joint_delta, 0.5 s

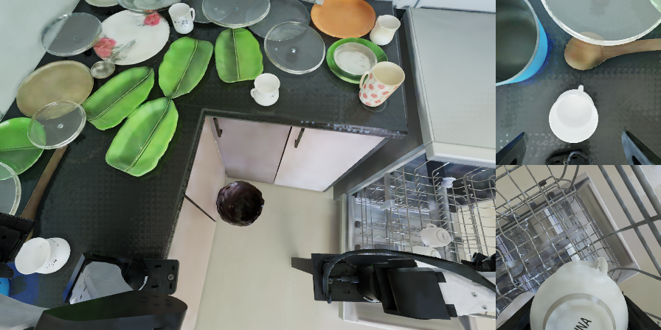R joints -85 151 69 10 18 40, -11 -678 -216, -27 -32 -91, -79 61 2, 75. L joints 77 46 40 -60 0 0, 40 441 120, 9 41 -91, 98 -22 0, 92. Camera 54 -3 553, 36 2 -93, 2 -100 -1

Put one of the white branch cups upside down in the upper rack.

R499582543541500505496 L508509415592499499500
